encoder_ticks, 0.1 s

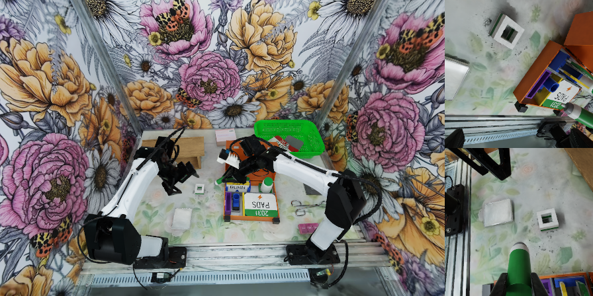R joints 39 97 78 -37 -39 -22, 257 43 198, -6 76 -64, 95 -16 -28, 21. L joints -9 77 70 -73 25 -42, 237 196 196, 9 -45 -89, 50 -75 43, 94. Camera -155 65 881, 65 -2 -76, -2 -100 0
2488,3154,2933,1626,1607,1797,21,1947,2922,2847,1214,2338,1568,94

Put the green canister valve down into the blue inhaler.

2512,3166,2999,1447,1724,1701,0,1948,3014,2884,1139,2279,1717,95
